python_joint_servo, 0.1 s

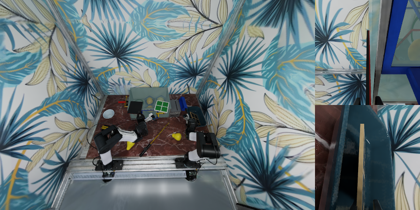R joints -6 86 19 40 27 -50, 341 -423 80, 73 -54 -42, 4 -58 81, 18. L joints -52 106 43 65 -70 92, 363 88 193, 96 29 0, 0 0 -100, 17. Camera -105 -34 923, 60 -4 -80, -3 -100 3
right.servo_j([-0.106, 1.495, 0.323, 0.693, 0.465, -0.865])
right.gripper.move(0.018)
left.servo_j([-0.912, 1.846, 0.756, 1.137, -1.227, 1.609])
left.gripper.move(0.017)

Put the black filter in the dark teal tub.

right.servo_j([-0.105, 1.481, 0.314, 0.690, 0.469, -0.850])
right.gripper.move(0.044)
left.servo_j([-0.912, 1.849, 0.762, 1.134, -1.226, 1.609])
left.gripper.move(0.044)
